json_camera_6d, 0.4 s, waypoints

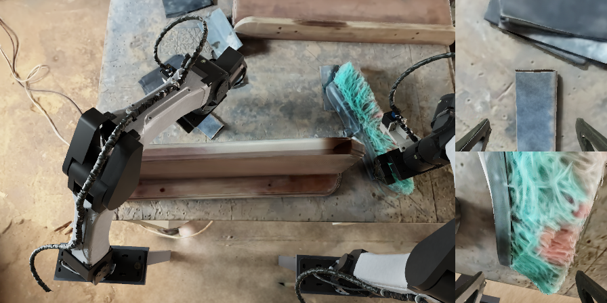R 389 40 757, -1 30 96, 95 -30 10, 93. L -85 -106 832, -27 6 96, 66 -72 23, 89. Camera 808, 0 -28 -96
{"right": {"position": [0.389, 0.040, 0.757], "rotation": [-0.319, -0.906, 0.278, 0.948, -0.303, 0.100], "gripper": 0.093}, "left": {"position": [-0.085, -0.106, 0.832], "rotation": [-0.702, -0.696, -0.149, 0.661, -0.715, 0.229], "gripper": 0.089}}

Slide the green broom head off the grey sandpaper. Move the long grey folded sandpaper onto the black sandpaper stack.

{"right": {"position": [0.389, 0.045, 0.777], "rotation": [-0.311, -0.912, 0.266, 0.950, -0.298, 0.089], "gripper": 0.093}, "left": {"position": [-0.086, -0.099, 0.849], "rotation": [-0.704, -0.695, -0.148, 0.660, -0.716, 0.227], "gripper": 0.088}}
